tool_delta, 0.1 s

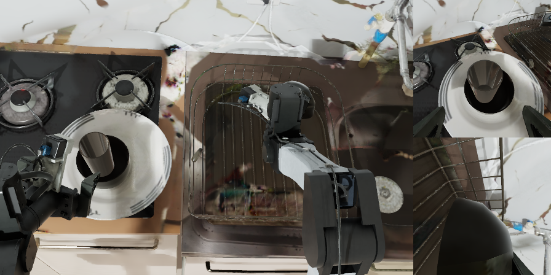R 260 816 547, 36 46 81, 19 -89 42, 49. L -198 726 313, 31 50 80, 93 0 -36, 91. Camera 915, 6 88 47, 100 -7 0

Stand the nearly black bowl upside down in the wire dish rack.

R497497501500498500486 L500500500500500500501
